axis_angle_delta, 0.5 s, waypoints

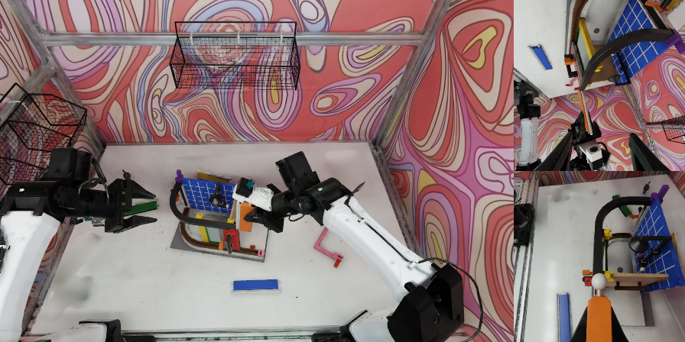R 258 -43 238, 13 75 -65, 99 -16 1, 11. L 249 188 293, 32 -67 -67, 94 17 28, 51. Camera -120 -59 872, 64 -1 -77, -1 -100 0

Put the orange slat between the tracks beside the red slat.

right position: -0.1 0.1 -8.1; rotation: -0.97 0.21 -0.11 4.7; gripper: 0.9
left position: 0.0 0.0 0.0; rotation: 0.02 0.54 0.84 0.1; gripper: 5.1
